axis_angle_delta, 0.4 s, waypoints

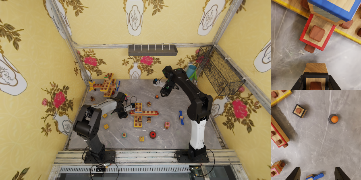R 411 -159 186, 13 13 -98, 85 -53 4, 47. L 298 156 49, 11 -24 -96, -92 -39 -1, 31. Camera -141 58 882, 65 1 -76, 0 -100 -2

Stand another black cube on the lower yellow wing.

right position: -2.3 -4.0 4.0; rotation: 0.53 0.20 -0.82 10.0; gripper: 4.7
left position: 1.6 -1.8 10.0; rotation: 0.07 0.05 -1.00 3.9; gripper: 0.0
